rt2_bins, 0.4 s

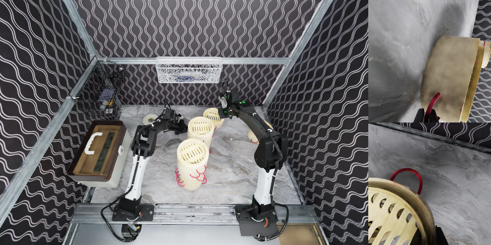R 524 -185 175, 56 11 -82, 24 -97 3, 15. L 502 21 25, 8 -88 -47, 7 -47 88, 7. Camera -115 57 895, 62 0 -79, 0 -100 0

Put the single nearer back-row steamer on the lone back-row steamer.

0 137 158 127 128 128 164 255 128 128 128 128 128 128 240
